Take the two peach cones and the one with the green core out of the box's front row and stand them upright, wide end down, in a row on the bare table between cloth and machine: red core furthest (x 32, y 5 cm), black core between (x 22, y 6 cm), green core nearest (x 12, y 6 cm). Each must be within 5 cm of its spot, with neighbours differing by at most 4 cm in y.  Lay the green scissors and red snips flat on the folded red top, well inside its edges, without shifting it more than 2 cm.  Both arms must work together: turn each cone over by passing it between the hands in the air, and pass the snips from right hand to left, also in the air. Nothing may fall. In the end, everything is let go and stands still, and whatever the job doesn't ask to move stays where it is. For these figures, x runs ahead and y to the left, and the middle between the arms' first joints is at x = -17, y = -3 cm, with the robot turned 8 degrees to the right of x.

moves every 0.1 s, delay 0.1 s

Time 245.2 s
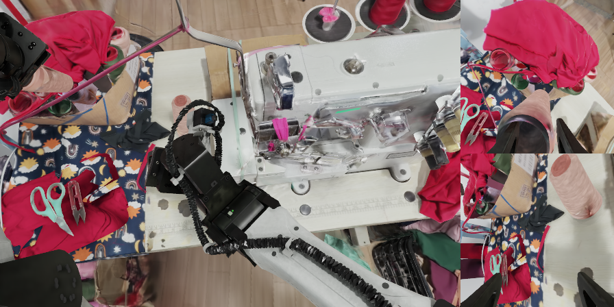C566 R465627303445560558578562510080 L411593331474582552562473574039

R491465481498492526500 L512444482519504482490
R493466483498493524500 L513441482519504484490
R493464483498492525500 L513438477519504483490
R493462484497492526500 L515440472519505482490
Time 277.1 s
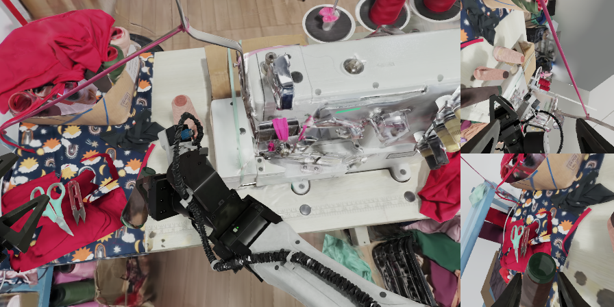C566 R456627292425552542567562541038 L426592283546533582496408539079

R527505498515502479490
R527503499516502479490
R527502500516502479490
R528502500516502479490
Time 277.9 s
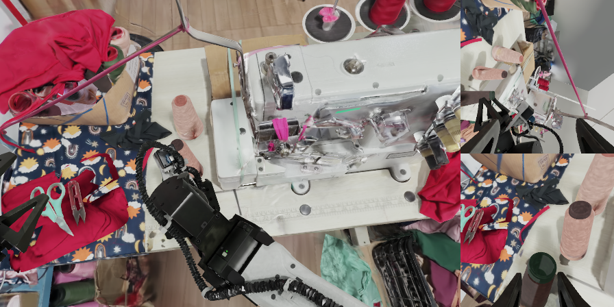C566 R466633291453566559585514552038 L426591283546533583496408539079

R518506498508502492490
R516507499505502495490
R514508500502502498490
R511507500
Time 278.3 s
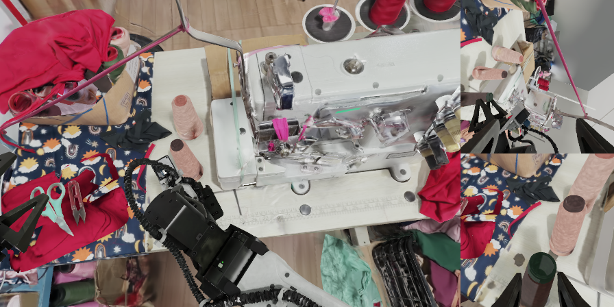C566 R469636290461567564585500552038 L426591283546533583496408539079

R509508499
R509510499500501501490
R508510499
R507509499
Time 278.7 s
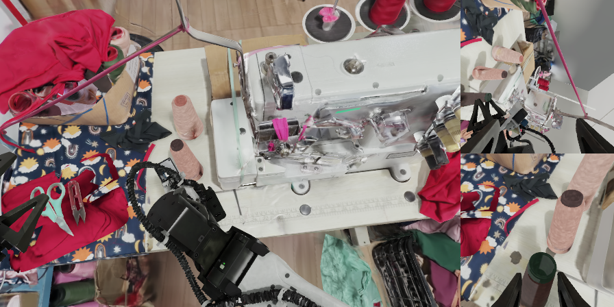C566 R470637289462567564585499552038 L426591283546533583496408539079

R507508499
R508508499
R508509499
R508508499
R508508499
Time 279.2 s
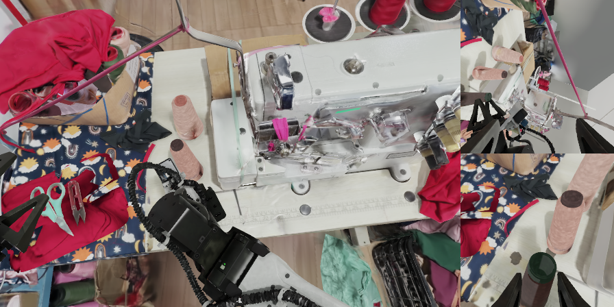C566 R469637290461566564585499552038 L426591283546533583496408539079

R508508499
R507508497
R506507496498500498490
R506507496497500498490
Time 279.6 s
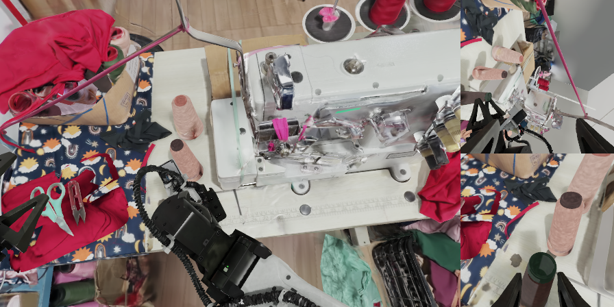C566 R469637290460564566585500552038 L426591283546533583496408539079

R505507496497500497490
R505507496497500497490
R505507496497500497490
R505507496497500497490
R504506497498500498490
R504506497498500498490
R503506497498500498490
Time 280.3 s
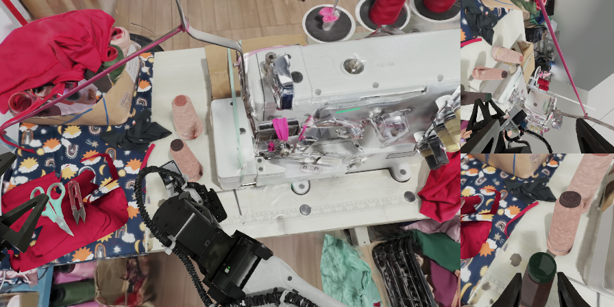C566 R470637290460564566585500552038 L426591283546533583496408539079

R503505498
R502505498
R502505498
R502505498
R502505499
R502505499
R502505499
R502505499
R502504499
R502504499
R502504499
R502504499
R502504499
R502502499
R502501499
R502501499499500498533
R502501499499500498533
R501500500499500499529
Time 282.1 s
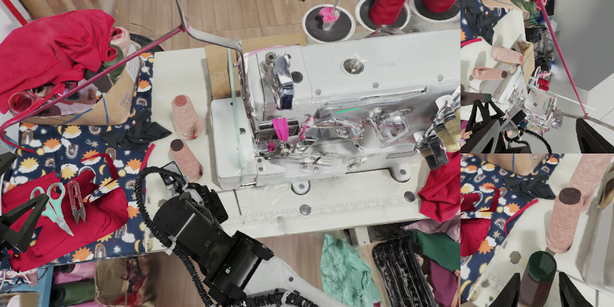C566 R472640288463568563585498552055 L426591283546533583496408539079

R488483509505500507500
R481473515509500512500
R478470516510500513500
R479471516510500513500
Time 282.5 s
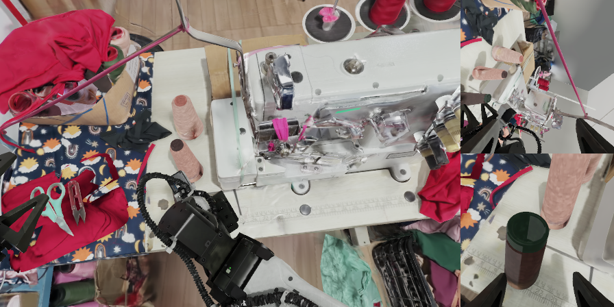C566 R476645285469575558585494553070 L426591283546533583496408539079

R479471516510500513500
R480472515509500512500
R486470509507501510500
R494468503505501507500
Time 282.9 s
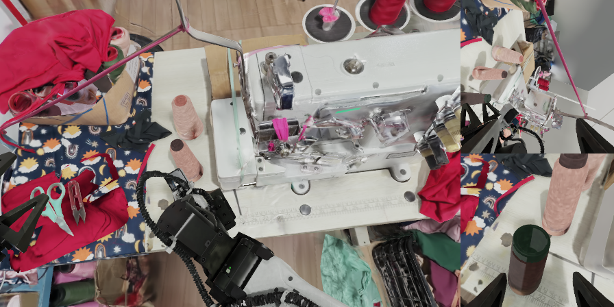C566 R474643286466572560585496553070 L426591283546533583496408539079

R502457493504501505500
R508444485504501504500
R509436480504501505500
R509437478504500504500
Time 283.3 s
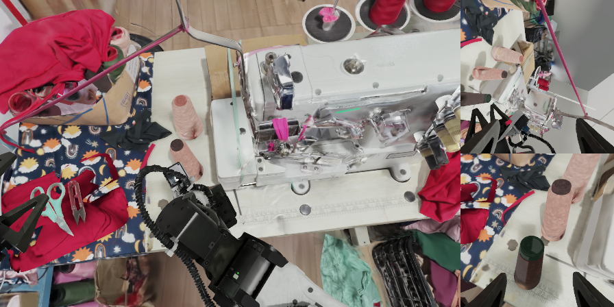C566 R475632285463569562585498552070 L426591283546533583496408539079

R507461483
R507483489
R506498494500502497500
R504500496
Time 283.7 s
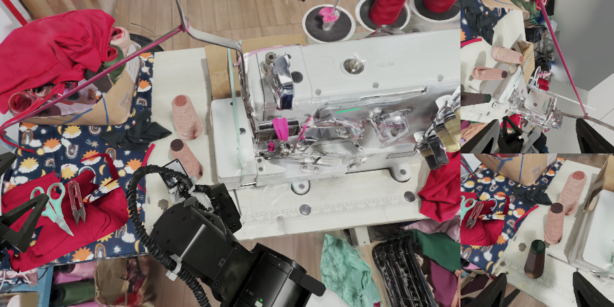C566 R476619281460566563585500553070 L426591283546533583496408539079

R502497497
R500495498
R500495499
R500495500
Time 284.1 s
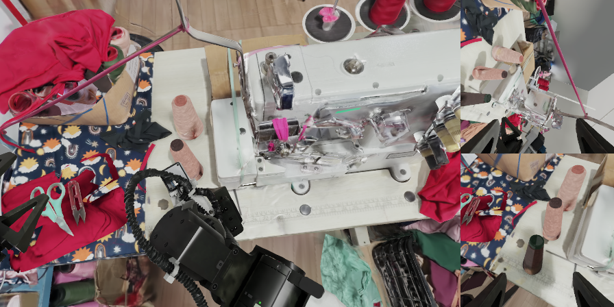C566 R477620281462568563585499552070 L426591283546533583496408539079

R500495500
R500495500
R500496500
R500497500
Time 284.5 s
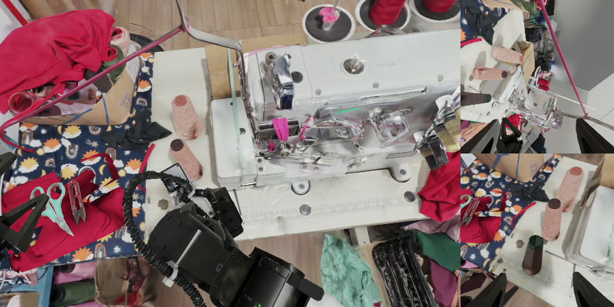C566 R477619280463567564586498552070 L426591283546533583496408539079

hold
hold
hold
hold
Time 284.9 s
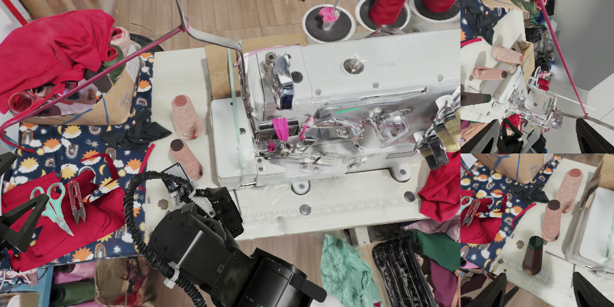C566 R477619280462567564586499552070 L426591283546533583496408539079

hold
hold
hold
hold
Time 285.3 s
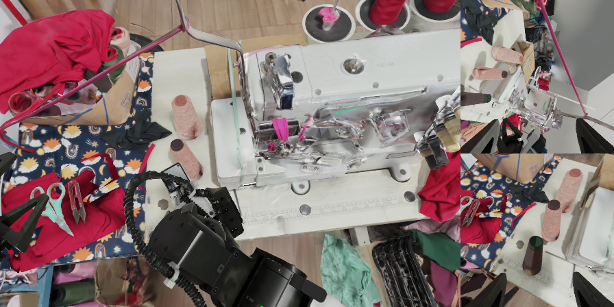C566 R477619280462567564586499552070 L426591283546533583496408539079

hold
hold
hold
hold
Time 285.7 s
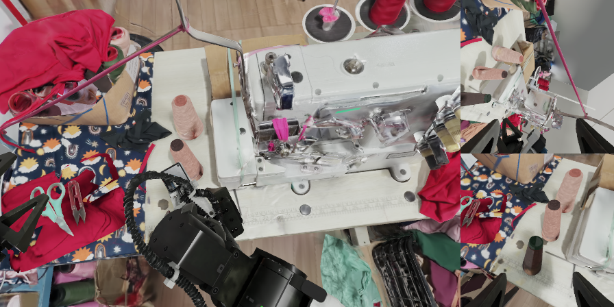C566 R477619280462567564586499552070 L426591283546533583496408539079

hold
hold
hold
hold
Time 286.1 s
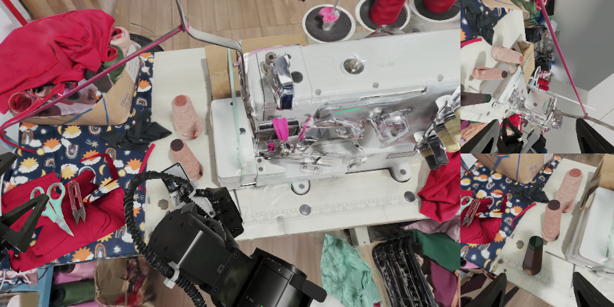C566 R477619280462567564586499552070 L426591283546533583496408539079

done
